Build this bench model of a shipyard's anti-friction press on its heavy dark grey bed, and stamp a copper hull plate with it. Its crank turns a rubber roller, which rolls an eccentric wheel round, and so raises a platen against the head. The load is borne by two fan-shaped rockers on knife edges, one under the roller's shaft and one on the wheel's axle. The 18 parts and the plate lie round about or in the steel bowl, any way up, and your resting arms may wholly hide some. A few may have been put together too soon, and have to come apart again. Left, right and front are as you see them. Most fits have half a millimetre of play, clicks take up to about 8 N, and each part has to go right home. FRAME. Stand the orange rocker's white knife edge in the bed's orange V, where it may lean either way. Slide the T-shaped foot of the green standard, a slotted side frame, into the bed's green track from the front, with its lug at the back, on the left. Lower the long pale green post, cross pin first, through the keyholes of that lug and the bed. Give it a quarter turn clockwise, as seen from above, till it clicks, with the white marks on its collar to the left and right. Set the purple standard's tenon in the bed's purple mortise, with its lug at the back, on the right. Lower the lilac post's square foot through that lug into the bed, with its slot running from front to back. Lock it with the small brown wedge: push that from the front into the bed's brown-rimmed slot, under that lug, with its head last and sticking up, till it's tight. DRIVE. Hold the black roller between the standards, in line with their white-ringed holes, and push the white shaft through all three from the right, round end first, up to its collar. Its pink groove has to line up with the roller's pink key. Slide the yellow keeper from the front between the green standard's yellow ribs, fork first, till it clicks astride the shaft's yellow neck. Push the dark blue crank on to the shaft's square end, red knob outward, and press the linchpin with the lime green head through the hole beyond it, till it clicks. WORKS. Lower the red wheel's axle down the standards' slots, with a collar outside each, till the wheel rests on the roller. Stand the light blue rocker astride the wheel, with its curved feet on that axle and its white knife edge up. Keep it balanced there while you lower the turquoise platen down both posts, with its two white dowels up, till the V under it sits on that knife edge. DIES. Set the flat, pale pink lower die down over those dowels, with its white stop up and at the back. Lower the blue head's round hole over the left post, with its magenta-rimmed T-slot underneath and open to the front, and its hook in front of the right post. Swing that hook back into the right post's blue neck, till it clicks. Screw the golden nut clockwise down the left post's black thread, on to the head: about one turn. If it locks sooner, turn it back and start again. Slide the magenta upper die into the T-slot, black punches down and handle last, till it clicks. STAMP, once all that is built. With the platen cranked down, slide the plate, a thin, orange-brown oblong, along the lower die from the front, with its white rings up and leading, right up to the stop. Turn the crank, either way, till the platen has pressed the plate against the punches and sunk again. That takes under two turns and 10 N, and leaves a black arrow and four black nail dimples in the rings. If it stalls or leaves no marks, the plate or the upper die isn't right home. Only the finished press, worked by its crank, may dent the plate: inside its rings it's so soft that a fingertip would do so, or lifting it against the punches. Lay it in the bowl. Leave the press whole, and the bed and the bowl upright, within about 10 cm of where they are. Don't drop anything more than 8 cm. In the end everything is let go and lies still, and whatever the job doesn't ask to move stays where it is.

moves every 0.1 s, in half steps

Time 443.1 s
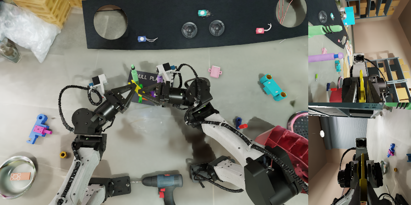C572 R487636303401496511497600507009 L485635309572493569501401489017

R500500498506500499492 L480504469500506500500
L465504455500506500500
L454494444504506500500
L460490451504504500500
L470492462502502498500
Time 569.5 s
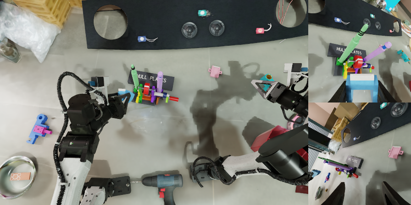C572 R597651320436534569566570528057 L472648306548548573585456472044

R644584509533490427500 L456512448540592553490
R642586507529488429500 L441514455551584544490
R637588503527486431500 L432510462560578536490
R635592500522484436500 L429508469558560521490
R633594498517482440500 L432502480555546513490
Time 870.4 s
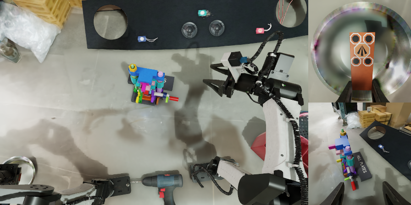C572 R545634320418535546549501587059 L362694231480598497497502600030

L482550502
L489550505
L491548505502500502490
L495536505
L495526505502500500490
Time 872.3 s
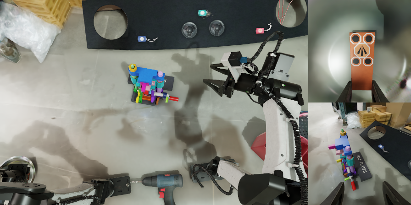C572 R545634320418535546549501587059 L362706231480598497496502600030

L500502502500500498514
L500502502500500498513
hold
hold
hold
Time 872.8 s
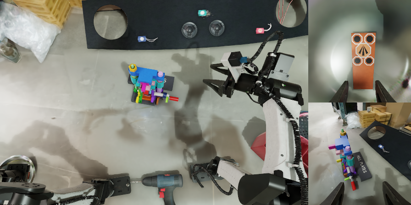C572 R545634320418535546549501587059 L361706231480598498496501600042

L512490497499500494500
L523480495497500490500
L529454495497500488500
L529430495497500488500
L525396495497500492500
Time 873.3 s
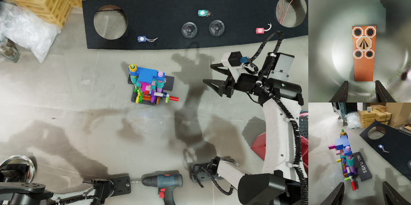C572 R545634320418535546549501587059 L363703231486599497497502600042

L523368495
L515350496
L511350495500500504500
L506378497499500508500
L506406497501500508500
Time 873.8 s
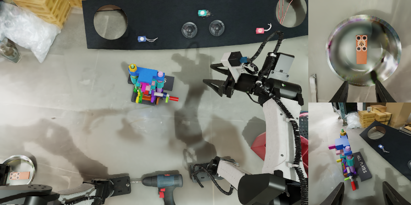C572 R545634320418535546549501587059 L360682232483599498497502600042

L513436495
L513452495
L514460498
L512462497499500506500
L508462497499500508500
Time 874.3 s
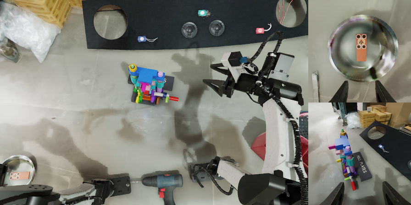C572 R545634320418535546549501587059 L360680232484599498497501600042

L509462495499500508500
L507464495499500508500
L504474497
L500488498
hold
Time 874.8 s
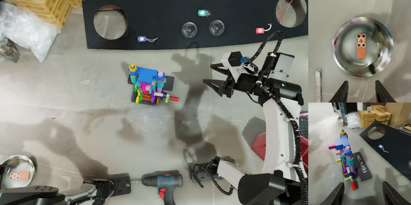C572 R545634320418535546549501587059 L361675232480598499497501600042

L498504498
L498504498
L498504498
L498504498
hold
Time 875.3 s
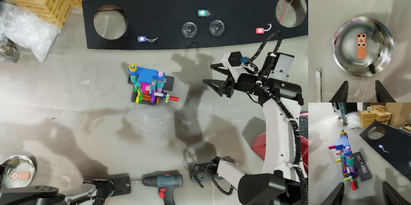C572 R545634320418535546549501587059 L361675232480598499497501600042

hold
hold
hold
hold
hold
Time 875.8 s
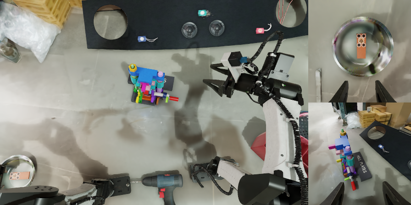C572 R545634320418535546549501587059 L361675232480598499497501600042

hold
hold
hold
hold
hold
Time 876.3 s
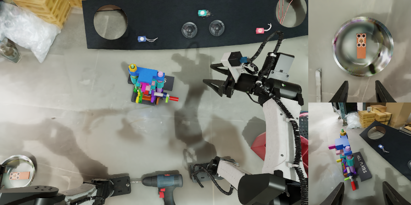C572 R545634320418535546549501587059 L361675232480598499497501600042

done
